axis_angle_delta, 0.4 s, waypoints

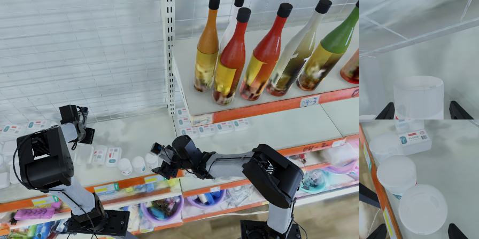R 225 121 56, 15 78 -60, 98 -22 -3, 72. L 337 475 26, 39 28 -88, 5 -96 -28, 64. Camera -112 27 885, 55 2 -83, 7 -100 2

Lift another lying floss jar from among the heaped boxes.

right position: 1.8 0.4 4.5; rotation: 0.65 0.76 -0.01 15.4; gripper: 7.2
left position: 0.4 0.4 0.0; rotation: 0.34 -0.83 0.44 0.9; gripper: 2.2
